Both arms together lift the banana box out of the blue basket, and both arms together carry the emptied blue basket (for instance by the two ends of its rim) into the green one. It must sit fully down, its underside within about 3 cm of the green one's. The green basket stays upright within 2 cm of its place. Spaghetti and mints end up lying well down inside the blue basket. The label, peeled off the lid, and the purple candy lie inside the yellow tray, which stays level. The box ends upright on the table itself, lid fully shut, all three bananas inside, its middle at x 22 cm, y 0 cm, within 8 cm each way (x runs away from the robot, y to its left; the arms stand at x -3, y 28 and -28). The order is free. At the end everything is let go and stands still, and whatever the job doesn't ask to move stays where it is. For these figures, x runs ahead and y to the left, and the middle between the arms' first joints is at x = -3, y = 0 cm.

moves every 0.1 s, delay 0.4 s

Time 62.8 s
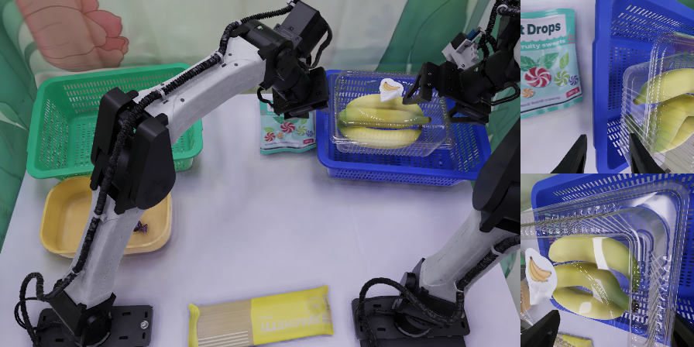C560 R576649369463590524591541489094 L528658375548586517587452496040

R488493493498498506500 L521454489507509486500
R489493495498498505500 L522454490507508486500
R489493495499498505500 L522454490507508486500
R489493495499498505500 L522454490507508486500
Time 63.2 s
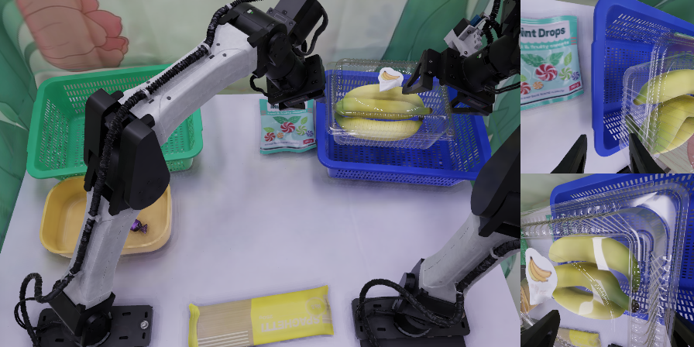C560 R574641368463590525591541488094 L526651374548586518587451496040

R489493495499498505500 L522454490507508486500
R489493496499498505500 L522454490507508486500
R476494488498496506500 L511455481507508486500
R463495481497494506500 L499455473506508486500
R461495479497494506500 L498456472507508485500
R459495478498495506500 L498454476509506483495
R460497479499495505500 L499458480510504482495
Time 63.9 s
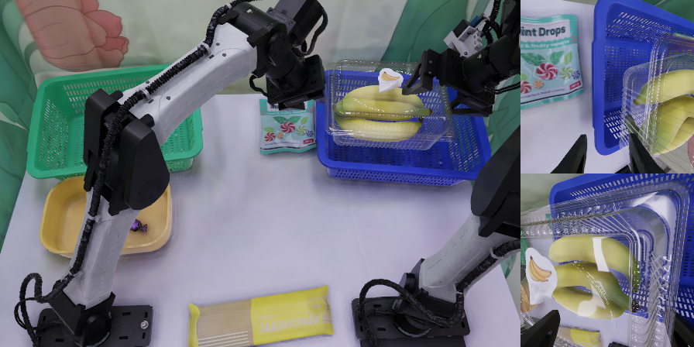C560 R574641367463590524590541488094 L525651374548586517587452496040

R460500481499495505500 L499462481510503482500
R459499485501495504500 L497462483510501482493
R459499488502495504500 L497462485511500482493
R460499489502495504500 L498463487511500483500
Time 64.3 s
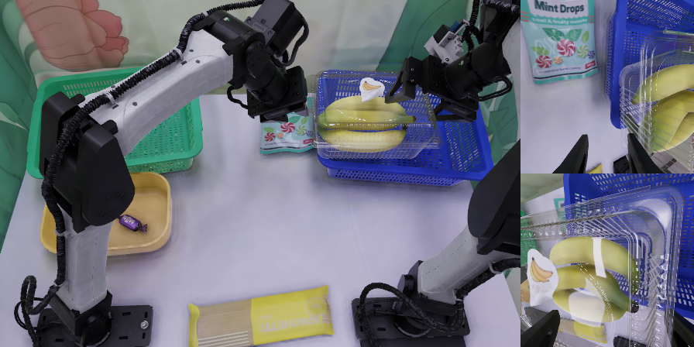C560 R564641361461590521591541492094 L515650364546587515588454497036

R460499491503495504500 L496464488511500483493
R459499491503495504500 L496465489512500483493
R460500492504495504500 L496466490512500483500
R459499493504495504500 L494467489512499484493
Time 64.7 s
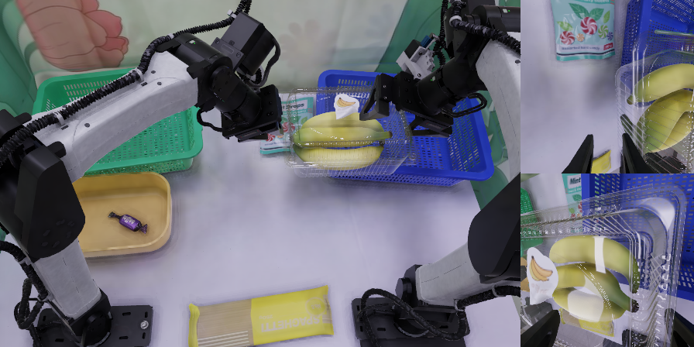C560 R552642354460590516591541497094 L504650354546587516588453501027

R458498495505495504500 L494467490512499484493
R459498497505495504500 L494468491512499484500
R458498498506496505500 L493470492512499485495
R456498497506495505500 L492471491511499485495
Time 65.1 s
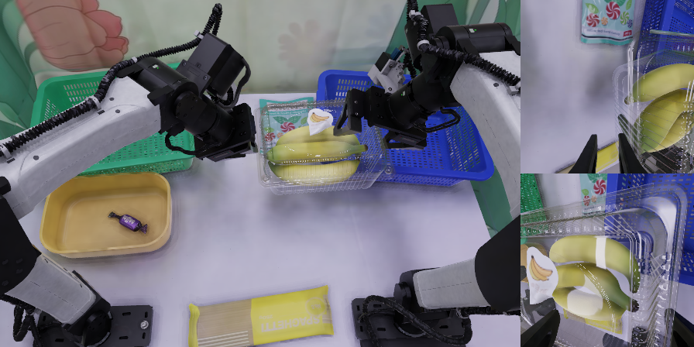C560 R540643347459590514591541501094 L494651346545587518588453505019

R456497499506496505500 L492472491511499486500
R454501500506495505500 L491477490510498486493
R452505500506495506500 L491482490510498486493
R461505504506497506500 L498484495509500487500
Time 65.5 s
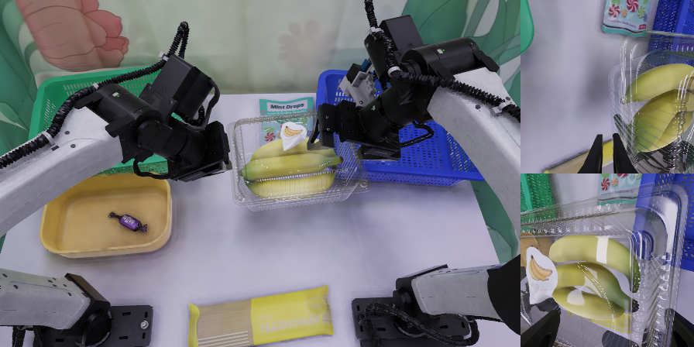C560 R529643341458590512591541507094 L484651338545587522588453509009

R469513508507498506500 L505492501510501487500
R474521512508499506500 L511501507510502487500
R478518515508499506500 L515498510511502486500
R482519518509499506500 L520500515511502486500
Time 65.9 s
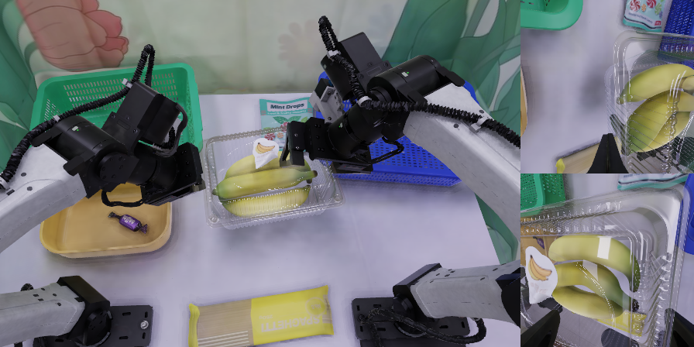C560 R517646335458590510591541512094 L474653330544586525587452514000

R486522522510500507500 L524502519512503485500
R487518522510500507500 L524498519512503486500
R487518521510500506500 L524498519512503486500
R487515522511499506500 L525497520512503486500
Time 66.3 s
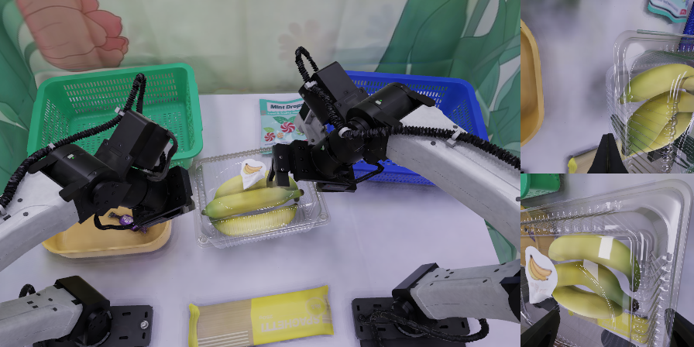C560 R513655332458591507590541512094 L469662325542588523587454516000

R488517522510500506500 L525499520512503486500
R488508522510499506500 L525491520511503487500
R487505522510499506500 L525488520511503487500
R487505522509499505500 L524488520511503487500
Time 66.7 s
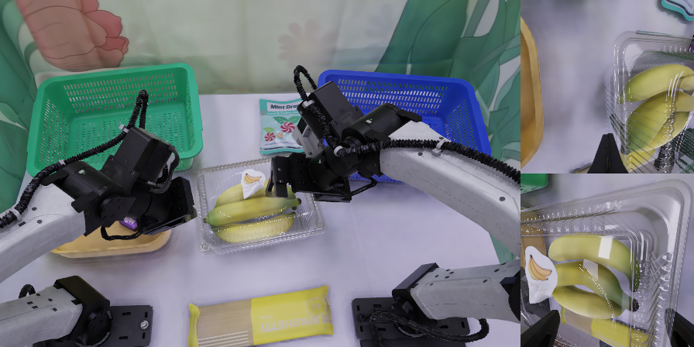C560 R513664332457590507590542512094 L469671325543587524587453516000

R487507522509499506500 L524489519511503487500
R486504521509499506500 L524487519511503487500
R486503521508499506500 L524485519510503488500
R486502521508499506500 L524484519510503488500
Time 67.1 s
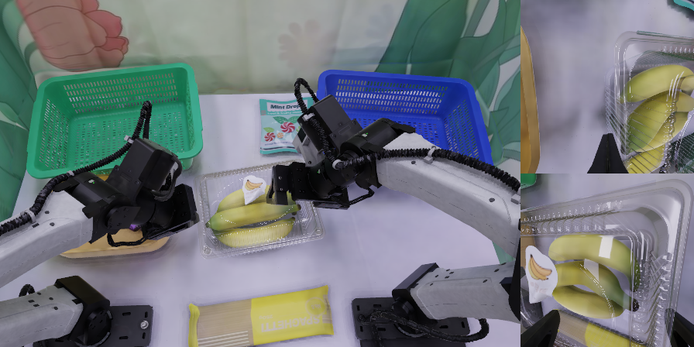C560 R513670332457590509590542512094 L470676326544586525586452515000

R486503520508498506500 L523485518510503488500
R486505520508498506500 L523486517510503488500
R486504520508499506500 L524485517510503488500
R486502520507499505500 L524483517510503488500
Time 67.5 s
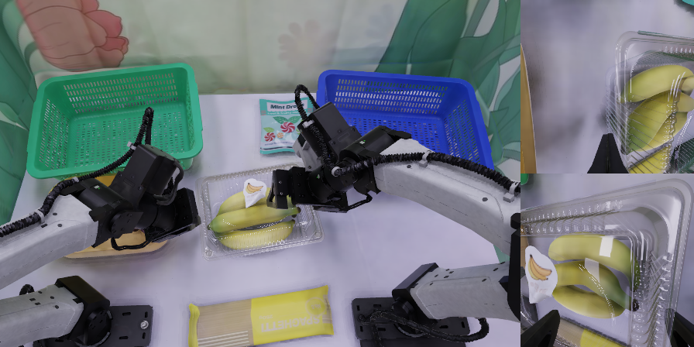C560 R514673332457590510590541512094 L470680326544586526586452515000

R487501520507499505500 L524481516509504488500
R488500519506499504500 L524479516509504487500
R488500519506499504500 L524478516509504488500
R488500518506499504500 L524478515509504488500
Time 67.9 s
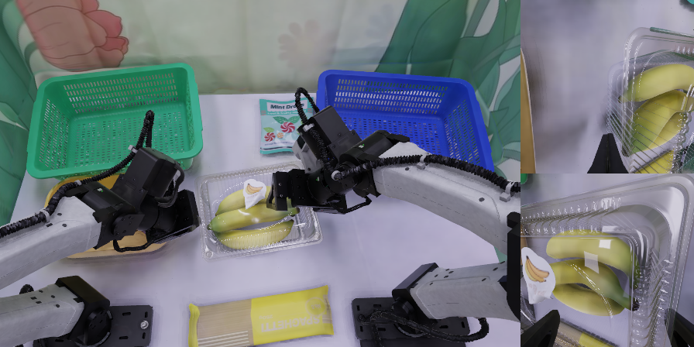C560 R513675332456589511590542513094 L470682327544586527586452515000

R488500518506499504500 L525478515509504488500
R488500518506499504500 L525478515509504488500
R488500518506499504500 L525478515509504488500
R495498514504499503500 L514482511507503491500
